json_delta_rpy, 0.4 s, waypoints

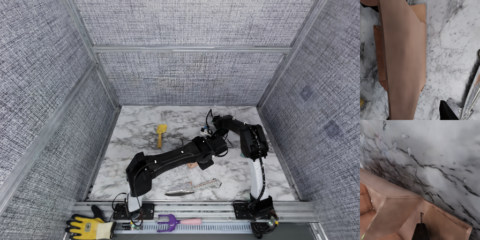R 349 -95 13, -32 55 -77, 38 -67 -64, 0. L 214 -41 148, 33 -8 -94, -84 -48 -26, 38. Camera -124 72 881, 64 0 -77, 0 -100 0

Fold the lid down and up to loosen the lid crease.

{"right": {"position": {"x": 1.8, "y": -6.5, "z": -6.8}, "rotation": {"roll": -2.0, "pitch": -0.1, "yaw": -0.5}}, "left": {"position": {"x": 3.6, "y": 0.0, "z": 9.5}, "rotation": {"roll": -1.5, "pitch": -1.0, "yaw": -0.5}}}
